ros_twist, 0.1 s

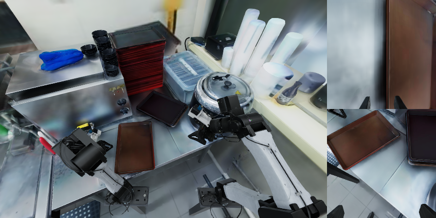R 219 -80 293, 32 62 -72, 89 -46 -1, 86. L 234 370 52, 46 -50 -74, 11 -79 60, 30. Camera -122 64 829, 65 -1 -76, 1 -100 2

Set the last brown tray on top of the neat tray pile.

right_twist: {linear: {x: 0.000, y: 0.000, z: 0.000}, angular: {x: 0.00, y: 0.00, z: 0.00}}
right_gripper: {position: 0.087}
left_twist: {linear: {x: -0.007, y: -0.103, z: -0.060}, angular: {x: -0.12, y: -0.05, z: 0.01}}
left_gripper: {position: 0.030}
